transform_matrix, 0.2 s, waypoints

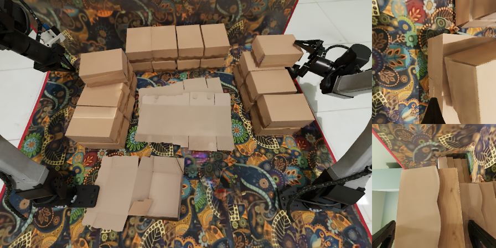R 508 -395 163, 59 81 0, -3 2 -100, 92. L 410 421 175, 28 -31 -91, 1 -95 32, 0. Camera -33 1 617, 45 1 -89, 1 -100 -1
right matrix: 0.808 -0.031 0.588 0.508 -0.588 0.023 0.809 -0.395 -0.039 -0.999 0.001 0.163; gripper: 0.092
left matrix: 0.961 0.008 0.276 0.410 0.095 -0.947 -0.305 0.421 0.259 0.320 -0.911 0.175; gripper: 0.000

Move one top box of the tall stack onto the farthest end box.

right matrix: 0.809 -0.039 0.587 0.510 -0.586 0.017 0.810 -0.426 -0.041 -0.999 -0.009 0.163; gripper: 0.093
left matrix: 0.961 0.008 0.276 0.410 0.095 -0.948 -0.304 0.421 0.259 0.318 -0.912 0.175
